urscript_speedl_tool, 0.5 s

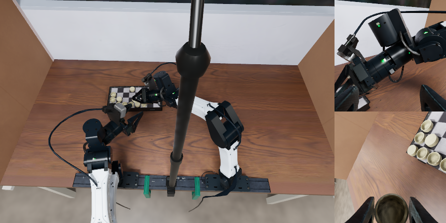R -140 791 544, -87 46 19, 50 74 45, 29. L -123 671 403, 66 5 75, 75 -10 -65, 58. Camera 996, 0 86 51, 100 -1 0

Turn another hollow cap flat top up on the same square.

speedl(in_tool([-0.038, -0.067, -0.073, 0.31, -0.04, 0.32]), a=5) # right
rq_move(187) # right
speedl(in_tool([-0.001, -0.001, 0.000, -0.01, 0.06, 0.01]), a=5) # left
rq_move(94) # left
